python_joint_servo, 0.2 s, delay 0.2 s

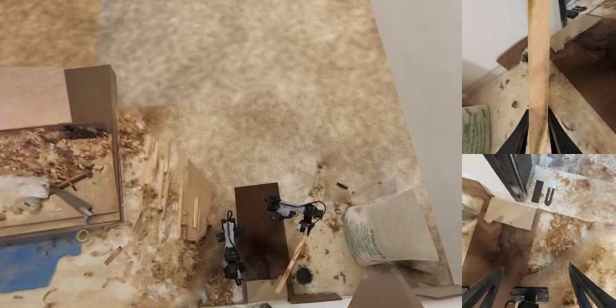R joints -14 78 101 -85 -7 -12, 277 -277 318, 49 1 -87, -1 -100 -1, 92. L joints 59 54 49 -73 57 105, 197 285 207, 78 -33 -53, -58 -70 -41, 25. Camera 186 -283 2440, -31 11 -94, 33 94 0
right.servo_j([-0.246, 1.355, 1.762, -1.483, -0.120, -0.202])
right.gripper.move(0.092)
left.servo_j([1.032, 0.942, 0.850, -1.281, 0.996, 1.840])
left.gripper.move(0.025)

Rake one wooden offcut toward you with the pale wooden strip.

left.servo_j([0.352, 1.007, 0.877, -1.062, 0.645, 1.377])
left.gripper.move(0.000)
